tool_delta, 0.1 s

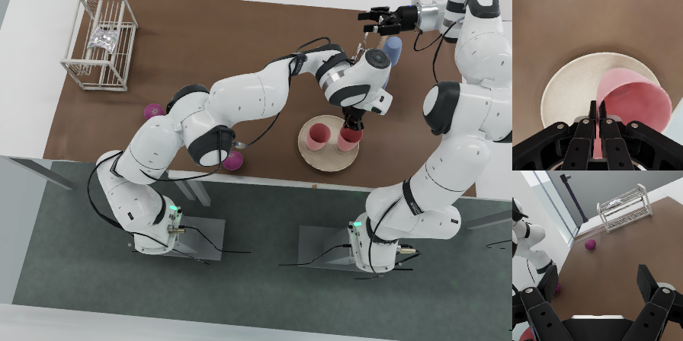R 339 884 778, -100 9 -4, 0 42 91, 83. L 325 1081 516, 2 100 -7, 28 -7 -96, 6. Camera 1193, 1 95 31, 100 -1 0

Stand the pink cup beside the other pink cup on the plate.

R500500500500500500501 L495495505503499502494
